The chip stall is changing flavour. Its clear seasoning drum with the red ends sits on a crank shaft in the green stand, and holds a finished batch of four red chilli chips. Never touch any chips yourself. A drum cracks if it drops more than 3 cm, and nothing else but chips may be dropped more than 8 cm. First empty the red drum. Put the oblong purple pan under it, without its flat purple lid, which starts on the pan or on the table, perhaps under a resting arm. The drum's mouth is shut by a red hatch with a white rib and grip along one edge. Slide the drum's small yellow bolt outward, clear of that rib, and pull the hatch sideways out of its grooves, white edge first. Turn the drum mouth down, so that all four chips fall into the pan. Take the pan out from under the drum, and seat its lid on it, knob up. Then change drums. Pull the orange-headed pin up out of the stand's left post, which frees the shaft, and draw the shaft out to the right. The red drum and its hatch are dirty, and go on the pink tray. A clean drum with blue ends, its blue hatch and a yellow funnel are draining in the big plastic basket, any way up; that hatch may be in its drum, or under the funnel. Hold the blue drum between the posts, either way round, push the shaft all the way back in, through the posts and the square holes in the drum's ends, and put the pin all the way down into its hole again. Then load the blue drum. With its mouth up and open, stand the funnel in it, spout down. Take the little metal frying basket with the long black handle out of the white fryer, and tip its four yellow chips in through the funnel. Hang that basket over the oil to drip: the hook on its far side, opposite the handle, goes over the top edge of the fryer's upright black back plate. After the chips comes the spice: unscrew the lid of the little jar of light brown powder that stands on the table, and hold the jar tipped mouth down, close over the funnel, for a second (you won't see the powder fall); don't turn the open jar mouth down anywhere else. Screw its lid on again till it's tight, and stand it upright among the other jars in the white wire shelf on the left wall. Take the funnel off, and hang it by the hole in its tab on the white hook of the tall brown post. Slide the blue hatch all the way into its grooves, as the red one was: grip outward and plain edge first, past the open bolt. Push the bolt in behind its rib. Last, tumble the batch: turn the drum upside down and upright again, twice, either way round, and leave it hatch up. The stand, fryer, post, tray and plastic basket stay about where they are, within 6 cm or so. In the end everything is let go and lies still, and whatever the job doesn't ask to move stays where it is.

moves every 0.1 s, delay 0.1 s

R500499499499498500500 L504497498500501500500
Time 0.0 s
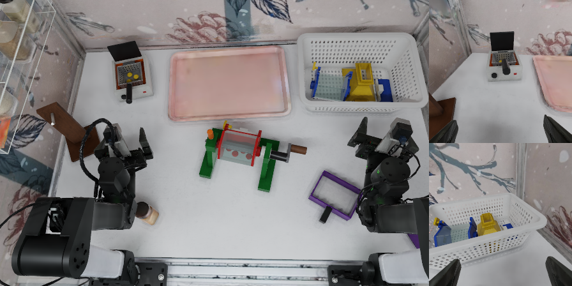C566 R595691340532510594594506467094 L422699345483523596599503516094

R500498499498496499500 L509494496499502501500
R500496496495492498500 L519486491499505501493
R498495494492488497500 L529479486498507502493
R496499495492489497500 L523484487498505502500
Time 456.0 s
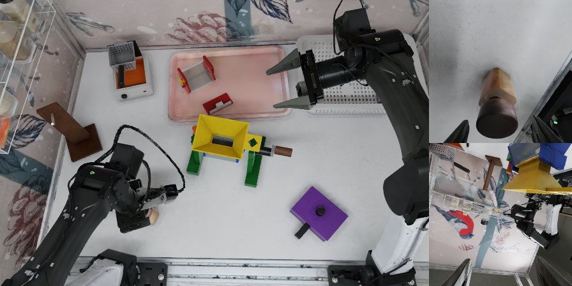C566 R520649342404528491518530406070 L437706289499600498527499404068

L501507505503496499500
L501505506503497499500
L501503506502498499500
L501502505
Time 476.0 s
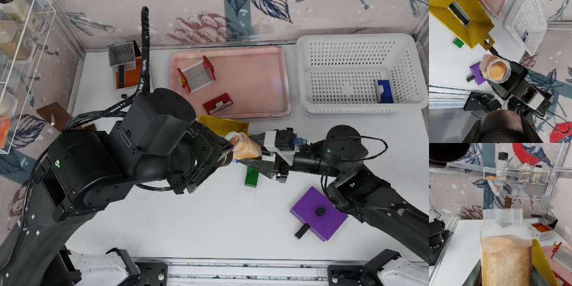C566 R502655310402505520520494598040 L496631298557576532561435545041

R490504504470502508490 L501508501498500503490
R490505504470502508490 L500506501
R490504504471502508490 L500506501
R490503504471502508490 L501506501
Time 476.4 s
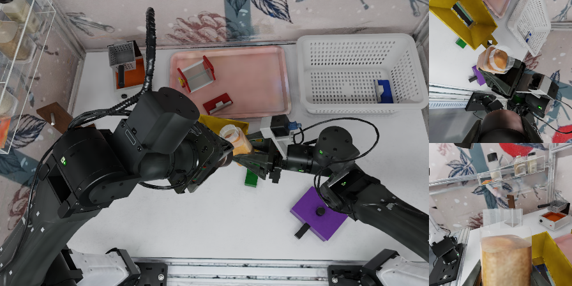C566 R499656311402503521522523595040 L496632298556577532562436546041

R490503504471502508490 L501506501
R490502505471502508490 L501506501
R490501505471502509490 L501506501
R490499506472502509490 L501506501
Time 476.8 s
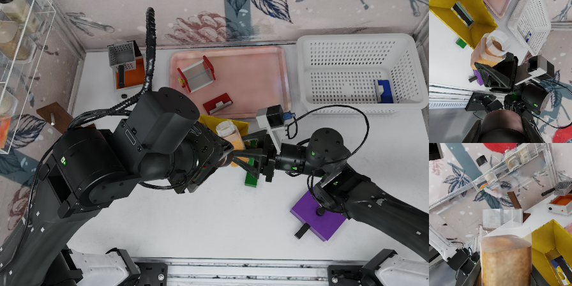C566 R496659313403503523521551583040 L496632298556577532562436546041

R490497506472502509490 L501506501
R489496506473502509490 L501506501
R490494504474502508490 L501505501
R490492504474502507490 L500504501
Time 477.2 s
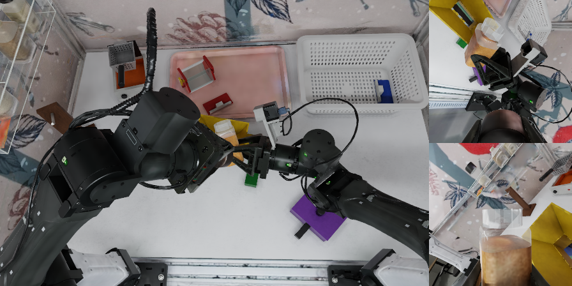C566 R494662314403504524519575564040 L496632298555577531562437546041

R493491502474502504490 L500503500
R494494501473502501490
R496499498472501497490
R498501496472501495490
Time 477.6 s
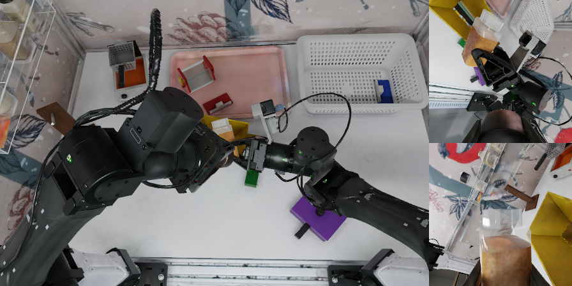C566 R492662315404508525518589541040 L496633298554578531563438547041

R500498495473500494490
R500497495473500494490
R500497495472499493490
R500498495472499493490
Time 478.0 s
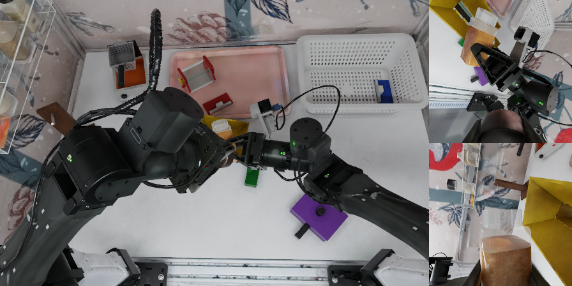C566 R492663315405520524524596515040 L496633298554578531563438547041

R501497495471498493490
R501498495471498493490
R501500497470498492490
R500503497469498491490
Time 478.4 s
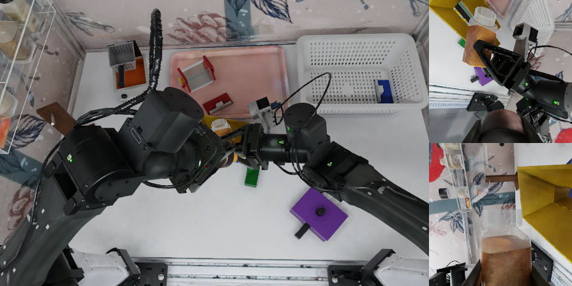C566 R491661315406530518528595490040 L496633298554578531563438547041

R499504497468497491490
R500503496468497491490
R501499497468497492490
R501497496468497492490
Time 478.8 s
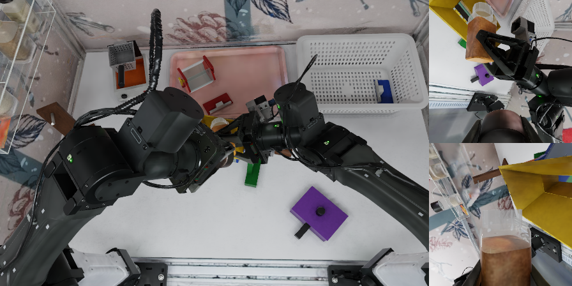C566 R491660317409540509535587464040 L496633298554578530563438547041

R501496496468497492490
R501496495468496492490
R501498494470496492490
R502500493472496493490
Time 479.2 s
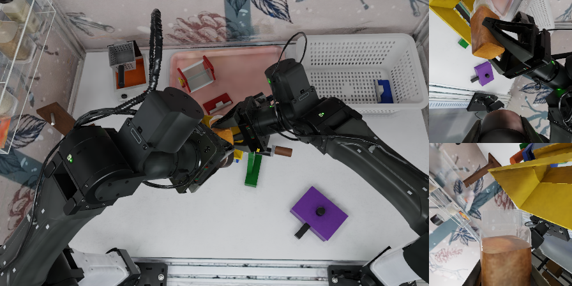C566 R490657320411546498539572443040 L496633298554578530563438547041

R503501491475497494490
R503500491477497495490
R503500491481497497490
R502499491485497498490
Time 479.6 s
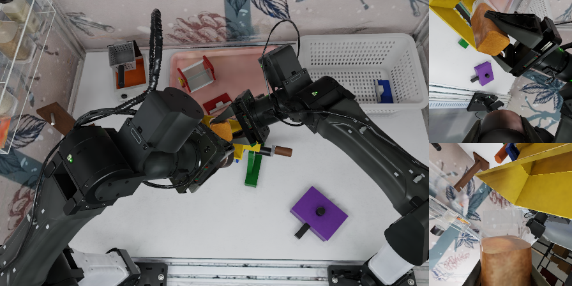C566 R490657321414550489543559431040 L496633298554578530563438547041

R502500490488497499490
R501498491491497500490
R501498492493497501490
R500498493494497502490
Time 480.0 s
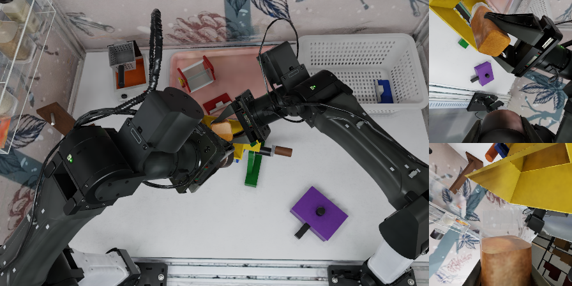C566 R490657321415551485544552427040 L496633298554578530563438547041

R500498494495497502490
R500498494495497502490
R500498494495498502490
R500498494495498502490
R500498495495498502490
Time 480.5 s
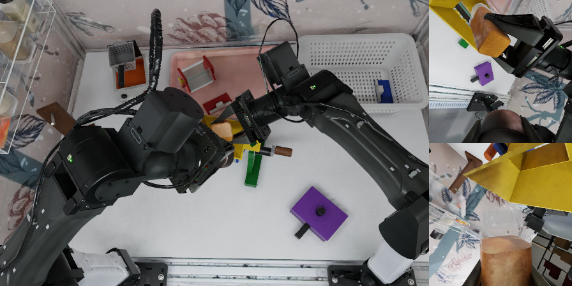C566 R490657320415551484544551426040 L496633298554578530563438547041

R500499494496497502490
R500498494496497502490
R500498494496497502490
R500498494496497502490
R500498494496497502490
R500498494496497502490
R500499495496498501490
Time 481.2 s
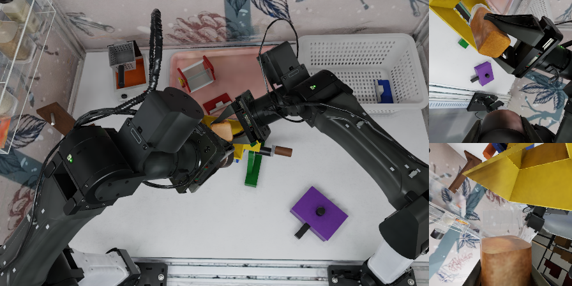C566 R490657320415550484544550426040 L496633298554578530563438547041

R500500497497498501490
hold
hold
hold
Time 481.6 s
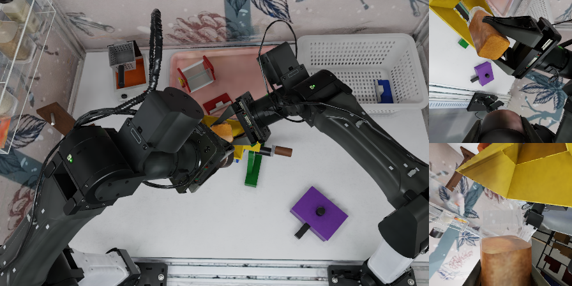C566 R490657319415549481544548425040 L496633298554578530563438547041

hold
hold
hold
hold
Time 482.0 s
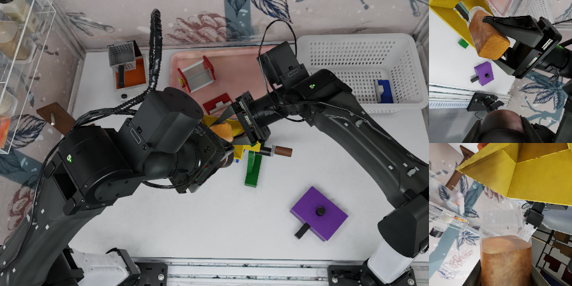C566 R490656319415548480545548425040 L496633298554578531563438547041

hold
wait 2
R500500500502500500490
R500501499503500501490
R501502498507500501490
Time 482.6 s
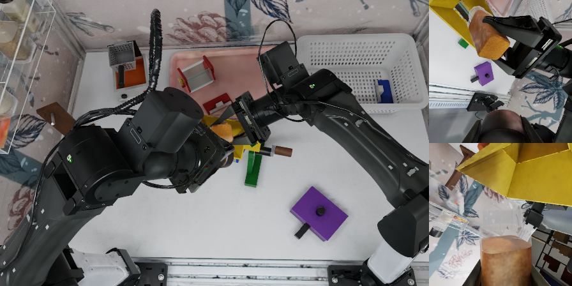C566 R490656319415548480545549425040 L496633298554578531563438547041

R501503497510500502490
R502504494515501504490
R503500493520502505490
R503496493526502507490
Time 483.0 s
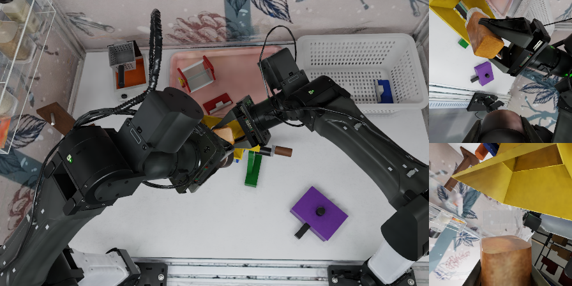C566 R491660318414548482545552427040 L496633298554578531563438547041

R500494494530501509490
R499497497532501510490
R498500499534502510490
R497498502535503510490
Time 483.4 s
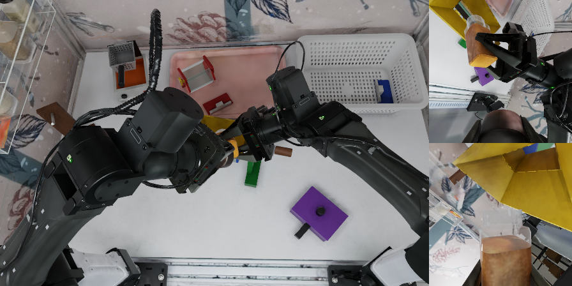C566 R492662314412546492542569441040 L496633298554578531563438547041

R497495503536503511490
R497489505537503512490
R498487506537503512490
R498485506538503512490
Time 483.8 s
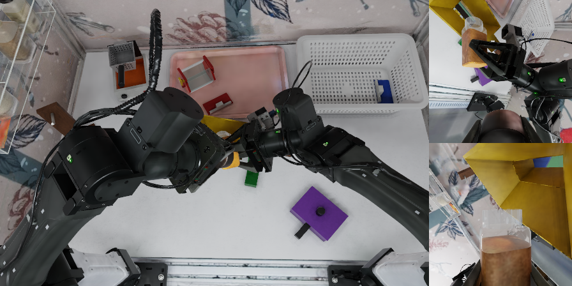C566 R493666312409542503538584462040 L496633298554578531563438547041

R497484506538503512490
R497483506538503513490
R498481507537504513490
R499478507537504514490
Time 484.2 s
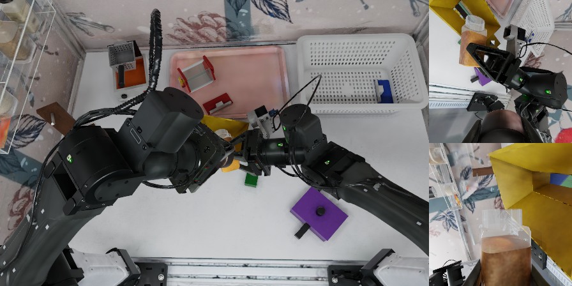C566 R492668312407534512532594487040 L496633298554578531563438547041

R499474507538504514490
R499471508538504515490
R499470507539504515490
R500470507538504514490
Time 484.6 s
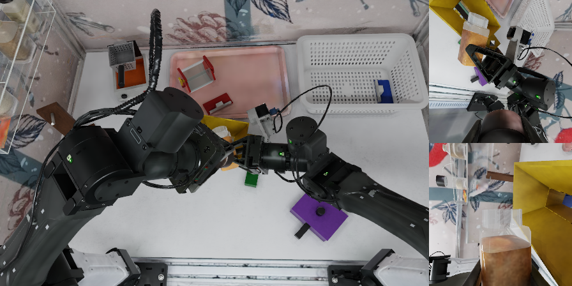C566 R492667313404522519525596514040 L496633298554578531563438547041

R501473507537504512490
R502477506536503509490
R505481504535503507490
R508484501535502504490
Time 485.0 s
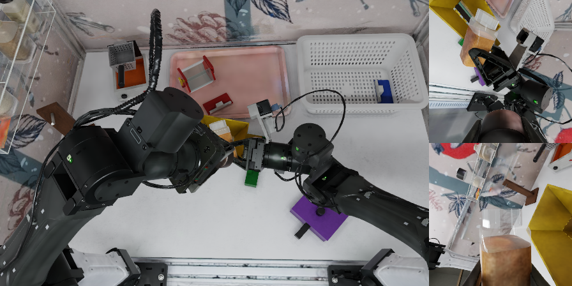C566 R491662314403509522518588544040 L496633298554578531563438547041

R511486499535502501490
R512487498535502499490
R514486496535501498490
R514484493535501498490
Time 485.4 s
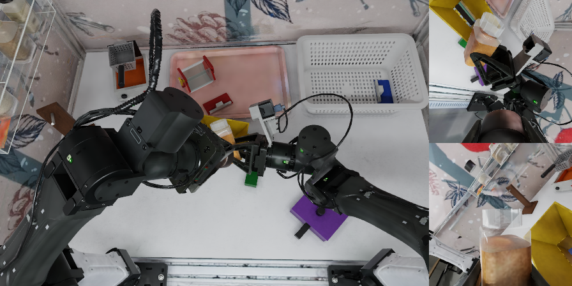C566 R493661314403505522519572567040 L496633298554578531563438547041

R515484493534501498490
R515489492533501497490
R514493493532501496490
R514494494531501495490
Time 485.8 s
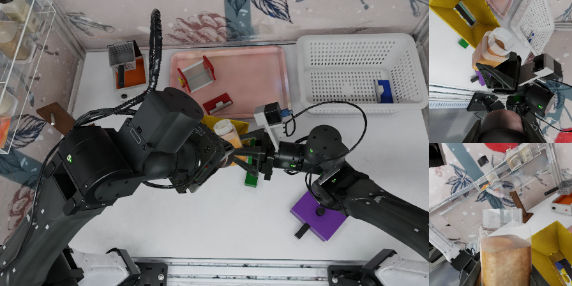C566 R496657313402503521519550585040 L496633298554578531563438547041

R514494493531501495490
R514494493531501495490
R514495493531501495490
R514497493531501494490
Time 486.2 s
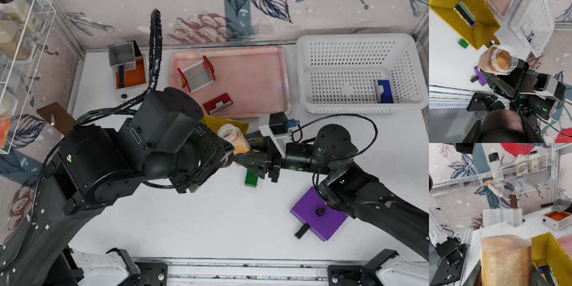C566 R499655311402503519519519596040 L496633298554578530563438547041

R514498494531501494490
R514499494530501494490
R513499494530501494490
R512499494528501494490
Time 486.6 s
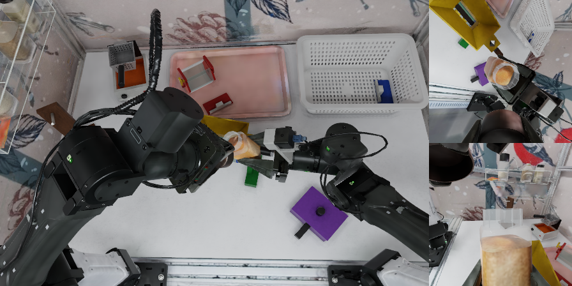C566 R502654309402505518517489598040 L496633298554578530563438547041

R512499494527501495490
R510499495522501496490
R508500497517502497490
R505501498510502498490 L501501501499498499490
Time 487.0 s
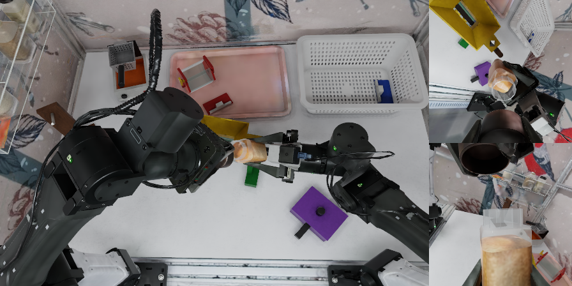C566 R505653307402506517514465593040 L496633298554578530563438547041

R504501499506503499490 L502503501498497499490
R504500500503503500490 L505507503495492497490
R504498500502503501490 L508509505492489495490
R504497500502503502490 L508507506494490495490
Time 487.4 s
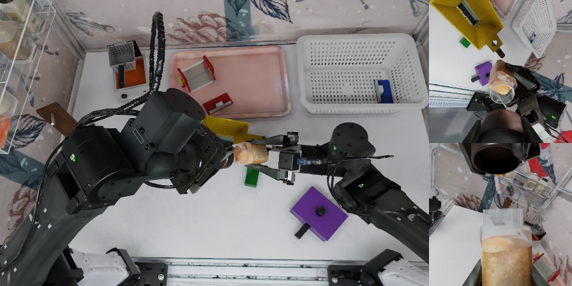C566 R505654307402508517512459591040 L496635298553579530562440551041

R504497500502503502490 L508505506494489494490
R504497500502503502490 L509504506495490494490
R504497500501503502490 L508504506494490494490
R504497500501504502490 L507502505496492495490
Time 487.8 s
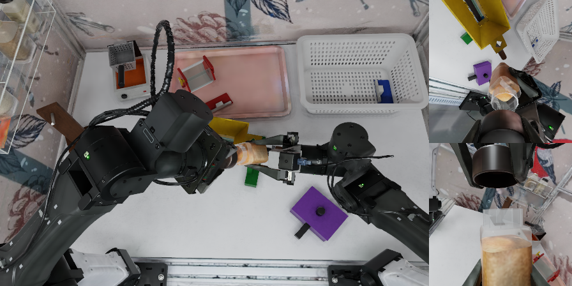C566 R505654307402508516512459591040 L498638299553580529555442560041

R503497500502504502490 L507503504496492495490
R503497500502504502490 L508504504495491495490
R503498501502504502490 L506503504496493496490
R504498501501504501490 L505501504497494496490
